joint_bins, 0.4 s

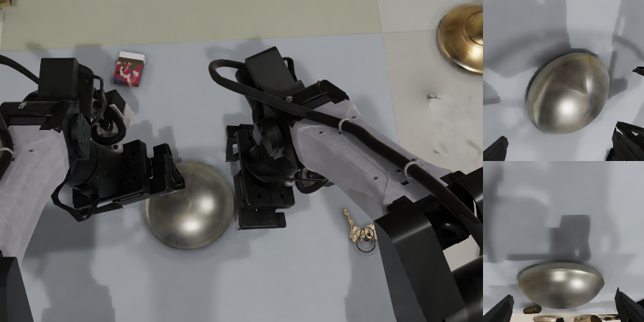R joints 26 97 57 -44 -21 109, 247 -1 52, -6 38 -92, -99 -14 1, 92. L joints 0 85 49 -51 25 -8, 240 120 70, 5 -42 -91, 12 -90 42, 92. Camera -9 -3 847, 35 0 -94, -1 -100 0

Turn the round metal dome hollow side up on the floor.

128 128 128 128 128 128 255 128 128 128 128 128 128 255
